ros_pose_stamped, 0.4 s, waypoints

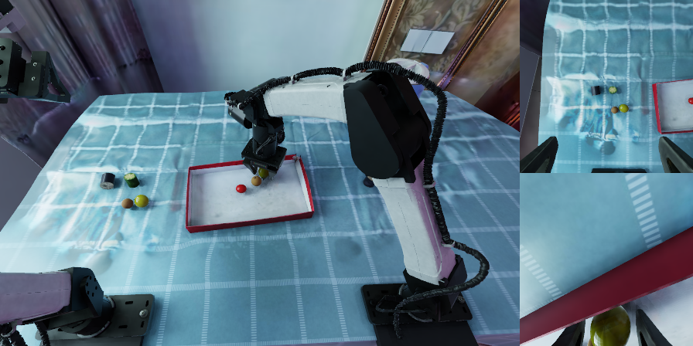R 333 -24 17, -2 -1 -100, -42 -91 1, 47. L 268 354 319, 48 1 -88, 0 -100 -1, 94. Camera -73 9 551, 61 -3 -80, -4 -100 1
right_pose: {position: {x: 0.3334, y: -0.0240, z: 0.0168}, orientation: {x: 0.977, y: -0.215, z: -0.009, w: 0.005}}
right_gripper: {position: 0.0468}
left_pose: {position: {x: 0.2685, y: 0.3541, z: 0.3190}, orientation: {x: -0.968, y: -0.001, z: -0.249, w: 0.003}}
left_gripper: {position: 0.0940}

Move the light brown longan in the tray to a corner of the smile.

right_pose: {position: {x: 0.3303, y: -0.0202, z: 0.0705}, orientation: {x: 0.980, y: -0.199, z: -0.007, w: 0.004}}
right_gripper: {position: 0.0467}
left_pose: {position: {x: 0.2684, y: 0.3540, z: 0.3190}, orientation: {x: -0.968, y: -0.001, z: -0.249, w: 0.003}}
